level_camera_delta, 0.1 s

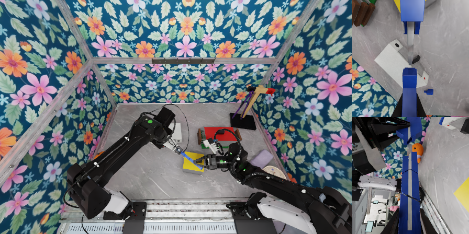R 99 617 224, -98 17 7, 18 94 29, 26. L -52 600 335, 15 94 31, -62 33 -71, 13. Camera 804, 0 77 63, 100 0 0

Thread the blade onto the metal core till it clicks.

R500500500500500500474 L500500500500500500497
